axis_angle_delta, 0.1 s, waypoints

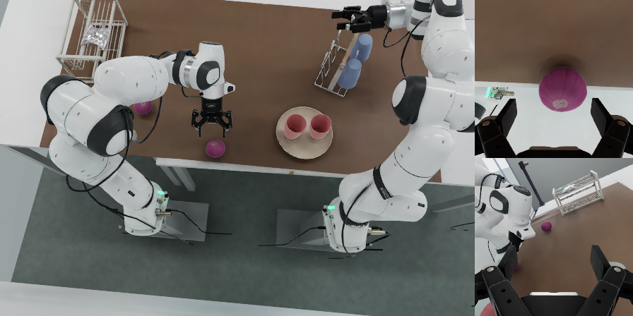R 588 -253 308, -12 99 -9, 90 7 -42, 83. L 222 146 69, -63 -2 -78, 5 -100 -1, 87. Camera -217 21 1193, 31 2 -95, 8 -100 1

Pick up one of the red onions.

right position: 0.0 0.0 0.0; rotation: -0.75 -0.06 -0.66 0.5; gripper: 8.3
left position: 0.0 -1.0 0.6; rotation: -0.53 0.03 0.84 1.7; gripper: 8.7
